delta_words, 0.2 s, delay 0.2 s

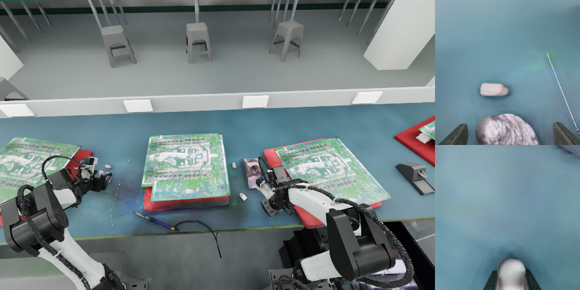R 217 815 332, -9 99 14, 86 1 50, 19. L -523 786 483, 16 51 85, 98 3 -20, 70. Camera 830, 0 77 64, 100 0 0

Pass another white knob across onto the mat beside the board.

R left 7 up 72 near 7 tipaway 1 cw 2 tipleft 4 close 19 L right 90 up 58 near 3 tipnear 3 cw 18 close 10
